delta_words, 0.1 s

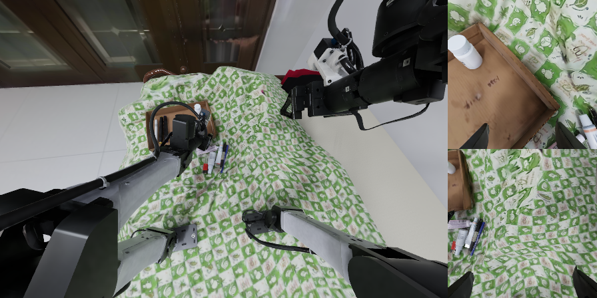R 218 243 226, -8 89 45, 99 1 16, 92. L -55 477 288, 27 63 73, 91 9 -42, 60. Camera 568, 6 91 40, 100 -7 0

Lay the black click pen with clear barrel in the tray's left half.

R right 0 tipaway 0 open 1 L right 10 up 26 near 14 tipnear 2 ccw 5 tipleft 2 open 1
